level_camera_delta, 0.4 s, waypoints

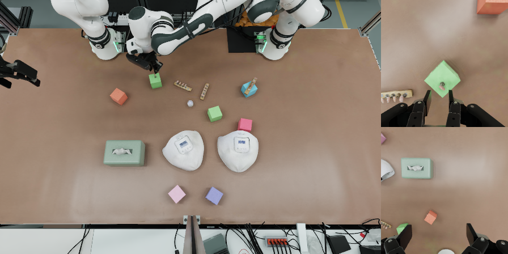R -517 550 327, 4 100 3, -100 4 -4, 89. L -202 935 650, 0 100 -3, -85 1 53, 32. Camera 1065, 0 95 32, 100 0 0

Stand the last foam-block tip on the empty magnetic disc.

L495508500503504499501
